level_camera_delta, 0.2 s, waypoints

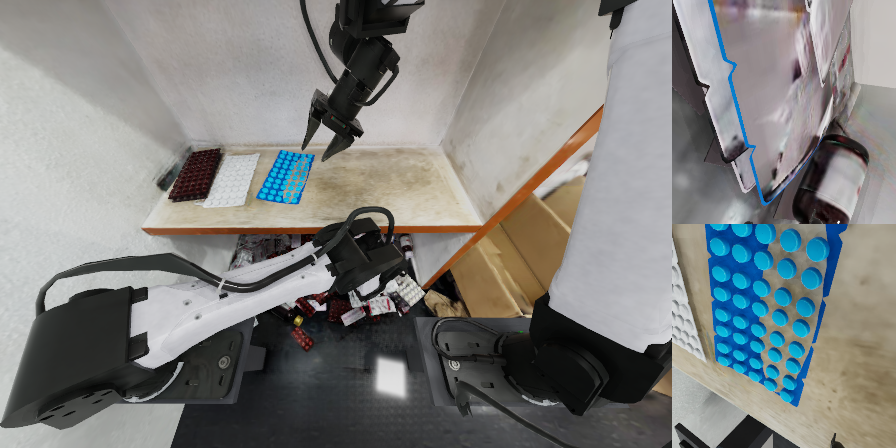R -44 233 357, -57 81 -14, 82 58 1, 43. L 190 651 325, 41 53 74, 29 -85 44, 21. Camera 688, -1 81 58, 100 1 0

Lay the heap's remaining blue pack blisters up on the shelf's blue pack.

R500500500500502500499 L496510497493489501501
